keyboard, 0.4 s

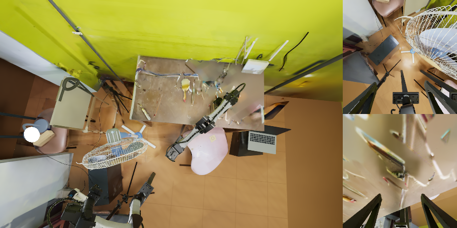R 380 1172 266, -5 100 2, 68 4 -73, 79. L -485 946 -316, -36 90 26, 58 0 81, 93. Camera 1254, 0 98 17, 100 0 0

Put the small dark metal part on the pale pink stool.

R> w1
